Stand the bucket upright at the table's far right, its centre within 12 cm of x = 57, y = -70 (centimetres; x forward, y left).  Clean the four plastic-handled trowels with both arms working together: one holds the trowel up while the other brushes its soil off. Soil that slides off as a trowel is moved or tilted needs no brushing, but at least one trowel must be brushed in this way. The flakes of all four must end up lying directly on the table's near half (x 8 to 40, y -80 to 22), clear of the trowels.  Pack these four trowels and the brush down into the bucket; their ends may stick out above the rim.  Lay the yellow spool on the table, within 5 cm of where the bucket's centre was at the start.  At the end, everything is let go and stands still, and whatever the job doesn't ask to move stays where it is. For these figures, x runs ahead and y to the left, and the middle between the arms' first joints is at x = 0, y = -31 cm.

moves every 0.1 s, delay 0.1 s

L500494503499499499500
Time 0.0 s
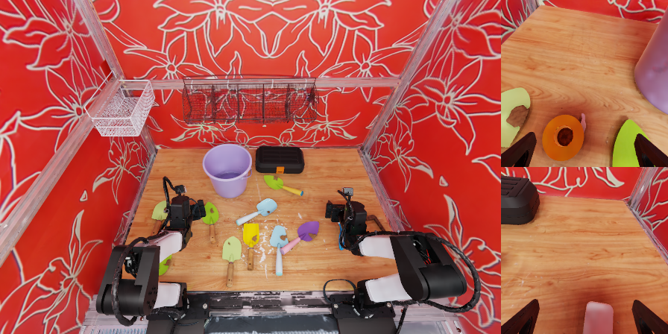C550 R597705373514545588599489489092 L439706371484557581598497521092

L501487506498499498500
L502471514496497496460
L503455520496495493460
L504447522494494492477
L503450518491493491500
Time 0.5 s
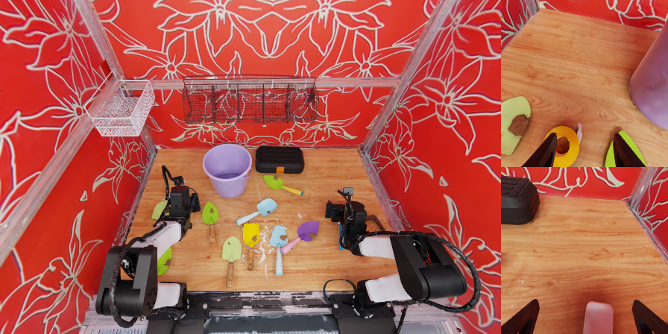C550 R597705373514545588599489489092 L439696376485560579597494523053

L505460514487493491500
L507470512483493491500
L512481513481492490500
L515485514480492490500
L519493516481491491500
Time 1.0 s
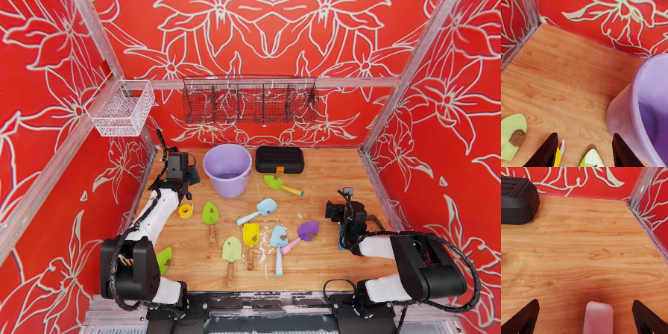C550 R597705373514545588599489489092 L442675388486568572594486531052

L519501516482492492500
L518508512484492494500
L510510503487493496500
L508509501490494498500
L507506502492495498500
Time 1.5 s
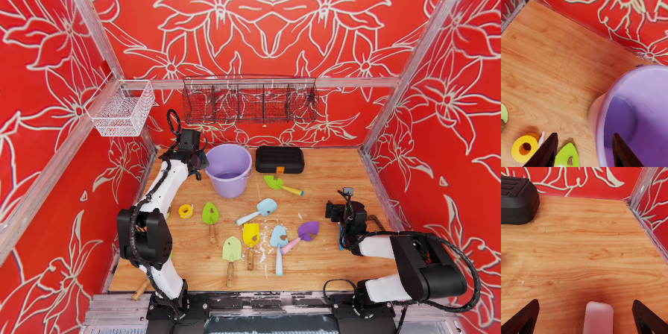C550 R597705373514545588599489489092 L449674397489580559590483540052

L508505507494495499500
L508505508495496499500
L506505505495496500500
L505504505496497500500
L504503505496497500500
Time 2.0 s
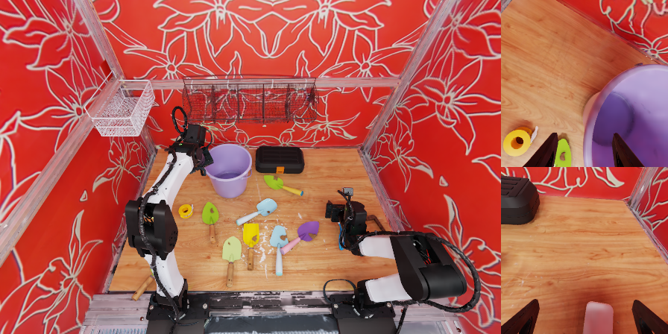C550 R597705373514545588599489489092 L452675400489583554588483544052

L505503505496497500500
L505503504497497500500
L503503502497498500500
L501503500498498501500
hold
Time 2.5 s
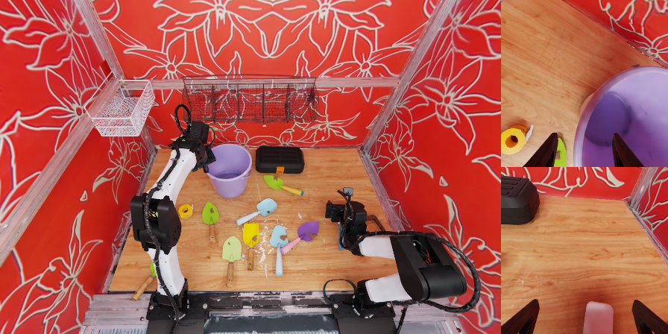C550 R597705373514545588599489489092 L454675401490585552587483546052

hold
hold
hold
hold
hold
hold
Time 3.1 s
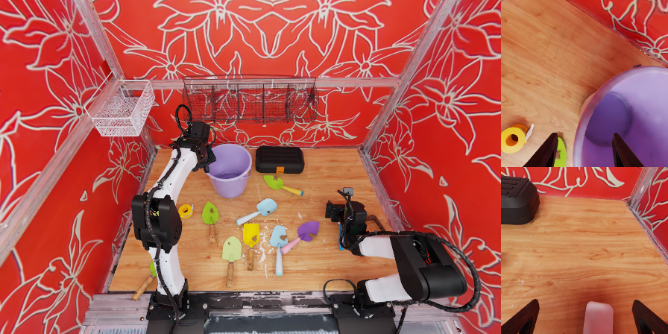C550 R597705373514545588599489489092 L454676401488585551587484547052

hold
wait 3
L501505500
L501510499
L501520499
L502529499
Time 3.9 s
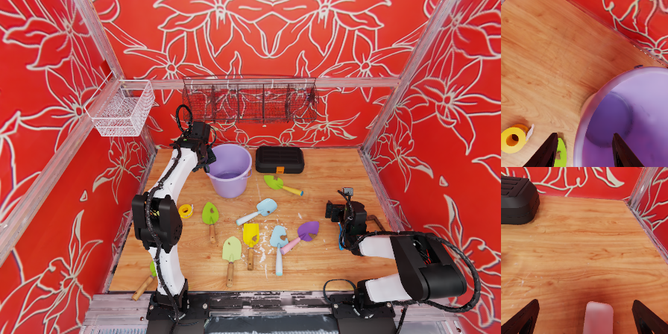C550 R597705373514545588599489489092 L454677401488585550587485547052

L501527499
L501520502
L501511504504500499500
L501505504504500499500
L501500504504500499460
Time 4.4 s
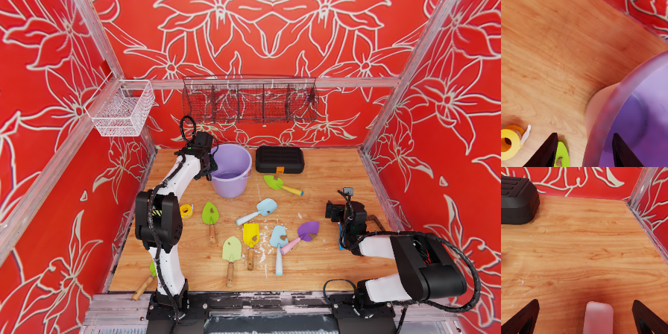C550 R597705373514545588599489489092 L454688400487587548587486548052

L500499502503500499460
L500500500502500500468
L499501498501499500487
L498501497501499500488
L498502497500499500488
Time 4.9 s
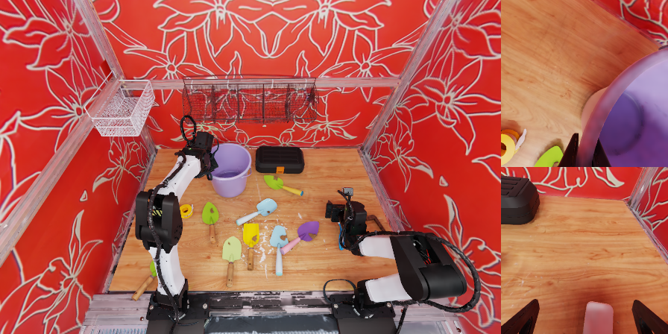C550 R597705373514545588599489489092 L455688402488586550587485547013

L499501497500500500488
L499500497
L499500497
R497495501499500501500 L499498497
R493490502498500502500 L499497498
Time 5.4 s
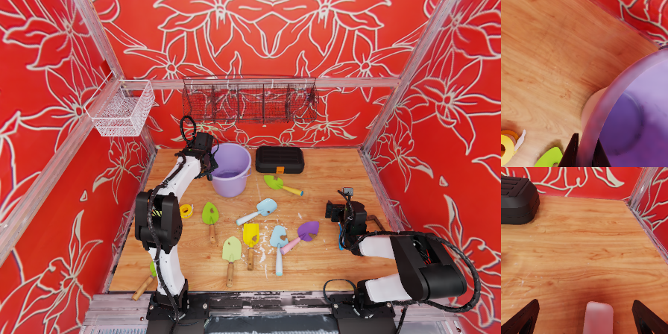C550 R597705372514545588599489489092 L455688402488585551587484547013

R486478504497501504460 L499493498
R479464508497502506460 L499490498
R480463507496503506477 L499488498
R482468502492505507500 L502482497
R484475497488506506500 L505477498500503500490
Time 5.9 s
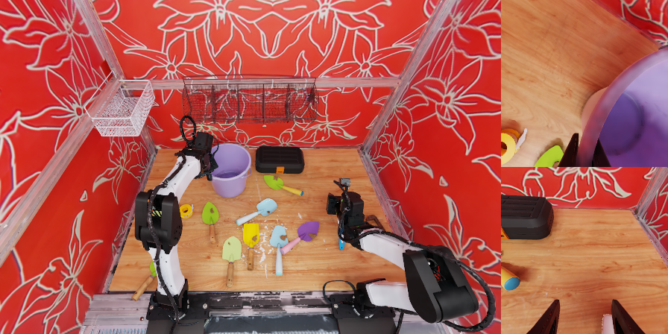C550 R590693376510546588599494491051 L455687401487586550587485548013

R482474495487505507500 L507472499501504500490
R488480495490505505500 L508473502503504499490
R488478493491505505500 L516472502504508498490
R486477493490506505500 L523472500504511498490
R481467495490505506500 L530469498504514498490
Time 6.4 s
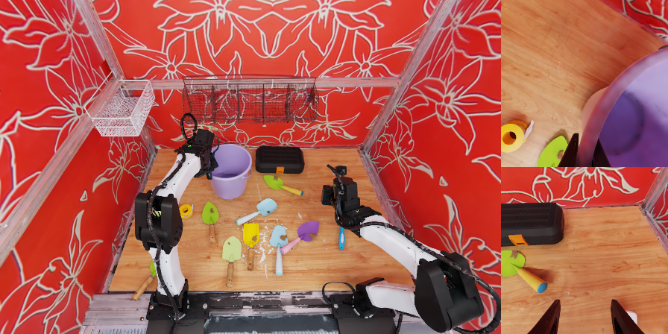C550 R582683377508556583599500490050 L456685398487588546588488546013

R487472497493505505500 L527469500505513497490
R488478495490505505500 L530467499506515496490
R487484493488506504500 L532467497506516496490
R480476494487505505500 L537464495506518496490
R486478495491505504500 L533463497507516496490
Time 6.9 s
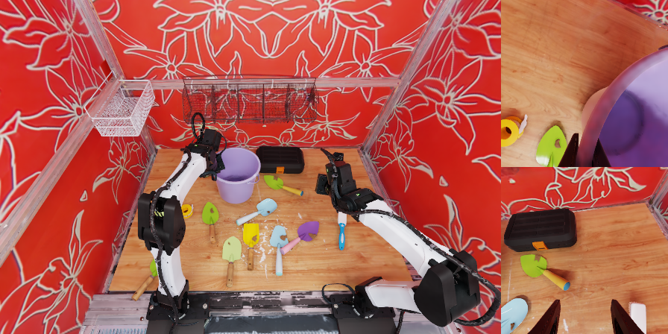C550 R573669378505562578599507488050 L465683396493589545594491534013

R487479493490505504500 L534461497508517495490
R485481492489506504500 L533461495507517495490
R478475493488505505500 L537461493507519495490
R484480493491505503500 L532463495507516495490
R483486491489506503500 L535463494507517494490
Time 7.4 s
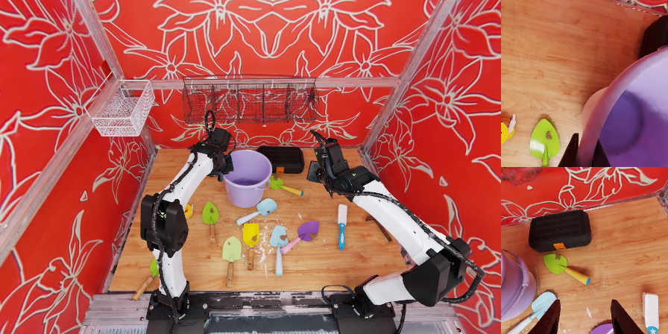C550 R563657379501568573598514485050 L476680393501589545598490516013

R479492491486506503500 L534463493507518494490
R474491493486506504500 L535462493507518494490
R481493492488505503500 L532464494507516494490
R486501489489505502500 L529466494506515494490
R489506489489504501500 L524468495506513494490
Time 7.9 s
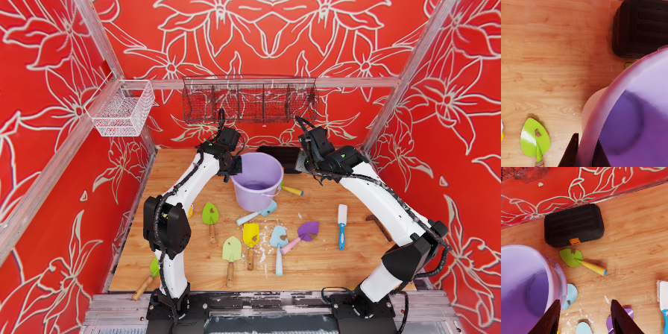C550 R552650379499575566596518480050 L486676391510589545599489499013

R487508491490504501500 L522470496506512494490
R488508493491503501500 L520471497505510494490
R491506494493503501500 L519472498505509494490
R493504494494503501500 L518472499506509494490
R493503495495502501500 L518475499505508494490
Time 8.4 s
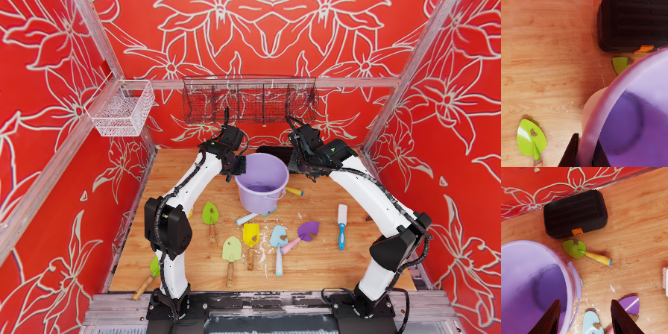C550 R547652378500581559596518476050 L490674389515589544599488491013

R492503495495502501500 L517477498505508495490
R492503496495502500500 L518477499505508495490
R494503496495502500500 L515477500505507494490
R498503495496501500500 L513477501505506494490
R501503495496501499500 L511479502504505494490
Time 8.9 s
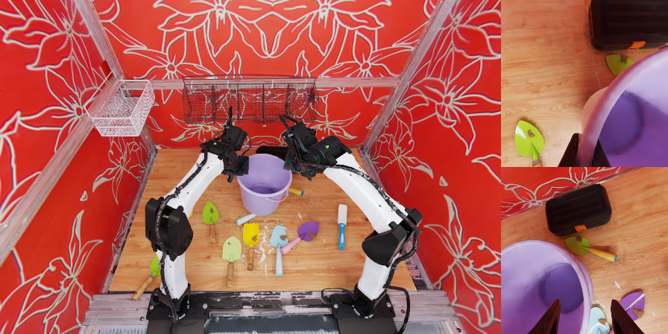C550 R543652379499582557595519475050 L493673388517589543598488486013

R502502495497501499500 L510479502504504494490
R502501496 L510479502504504494490
R501501496 L510480503505504494490
R501501497 L509482503504504495490
R500501498 L506488502503503497490
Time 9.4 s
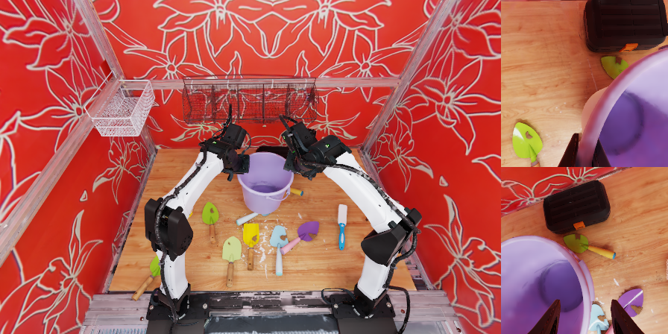C550 R544652378500584555595518474050 L495670388520587544598486483013

L504490502503501498490
L501496500
L500498500
L500498500
hold
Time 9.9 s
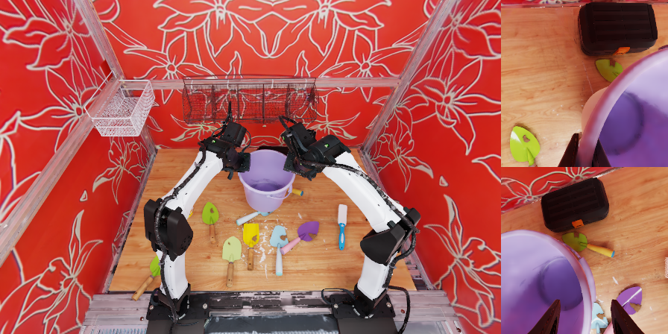C550 R544653377500584554595517473050 L496668389523586545597484481013

hold
hold
hold
L499502500
L499503500
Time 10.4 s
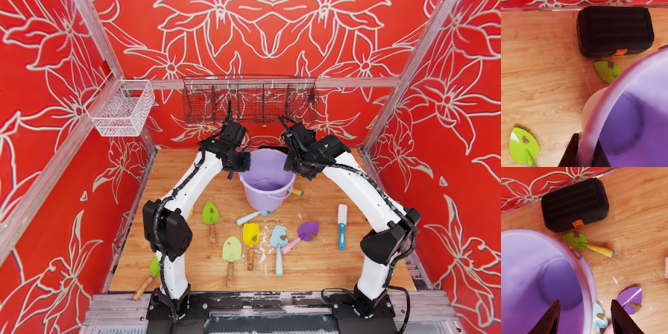C550 R544653377500584554595517473050 L496667388523585546597484481013

L499503500
L499503500
L499502500
hold
hold
hold
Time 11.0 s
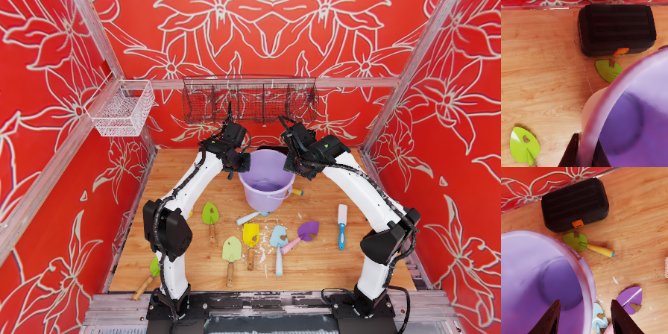C550 R544653377500584554595517473050 L496668388523586546597484481013

R499505502
R499510504
R498520505
R498528505
R499527503
R500519503503500502500
R500507502504500503500
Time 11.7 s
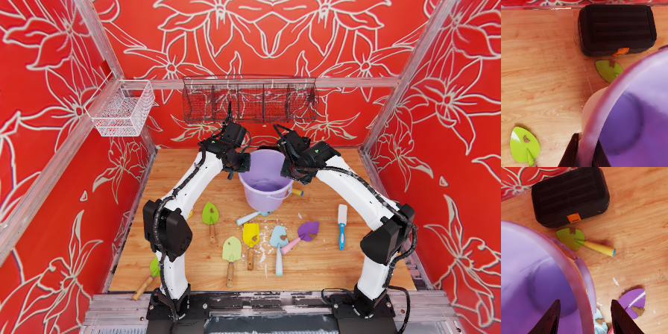C550 R543664378503586551595513473050 L496668388523586546597485481013

R501498501505500503500
R501491501505500503460
R503491499504500502460
R504492498503500502469
R503493497503500502486
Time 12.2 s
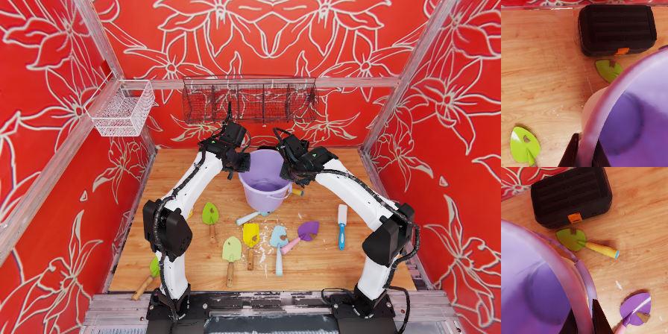C550 R542666379501585552595515474013 L496668388523586546597484481013

R503494499503501502487
R503495499502502502488
R503495500502502502488
R502494500502501502490
R501494500
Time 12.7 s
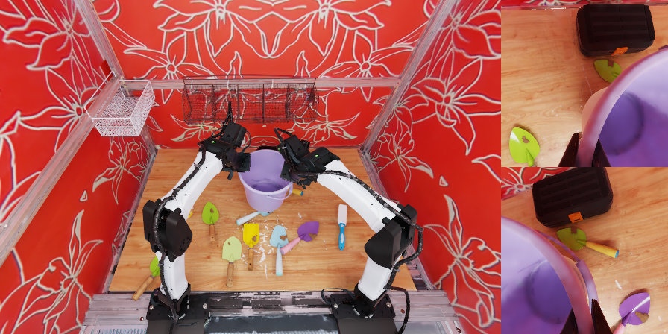C550 R543666378501585553595515474012 L496667388524586546597484480013

R500493501 L498500501499499500538
R499492502 L498500502499499500538
R499492501 L498501501499500500529
R499493501 L498502500
R499493501 L498497499
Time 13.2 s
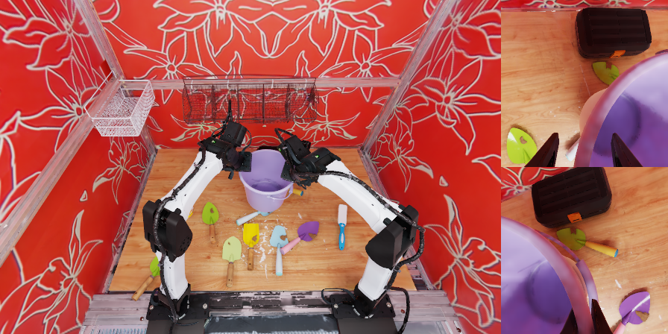C550 R543666378501585553595516473012 L497666388524585547597483481050

R499493501 L499488499
R500493501 L498476497
R501493502502500501490 L496473494496501503500
R501494502 L494482491493501504500
R514496504501505500490 L483497487490499506528
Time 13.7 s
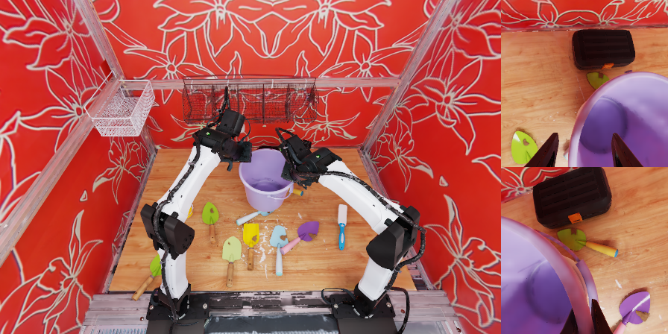C550 R543665378500585553595517473012 L498651390527580553596481480050

R527498505501510501490 L473510484487496508528
R540499507501515501490 L464529485486494509515
R548501506500518500490 L460539490488492508500
R549503506500518500490 L459545491489491508500
R548507504499518499490 L461536493494491505500
